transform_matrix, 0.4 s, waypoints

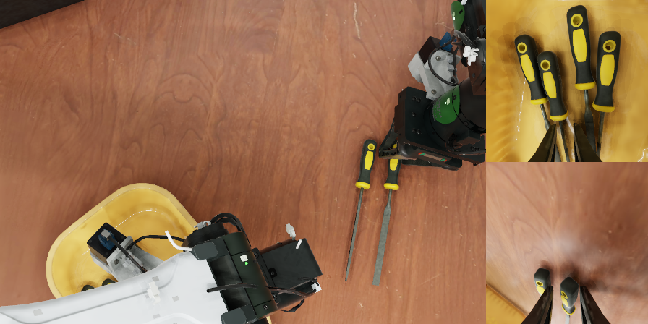R 401 -138 19, -14 36 -92, 2 -93 -36, 28. L 172 98 19, -5 34 -94, 86 -46 -21, 17. Camera 144 0 756, 28 5 -96, 18 -98 0
right matrix: 0.990 0.022 -0.141 0.401 0.071 -0.931 0.357 -0.138 -0.123 -0.364 -0.923 0.019; gripper: 0.028
left matrix: 0.502 0.863 -0.051 0.172 0.822 -0.458 0.339 0.098 0.269 -0.212 -0.939 0.019; gripper: 0.017

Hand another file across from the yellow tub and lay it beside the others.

right matrix: 0.986 0.013 -0.166 0.400 0.072 -0.933 0.354 -0.148 -0.151 -0.361 -0.920 0.035; gripper: 0.020
left matrix: 0.514 0.855 -0.070 0.168 0.810 -0.457 0.366 0.102 0.281 -0.245 -0.928 0.007
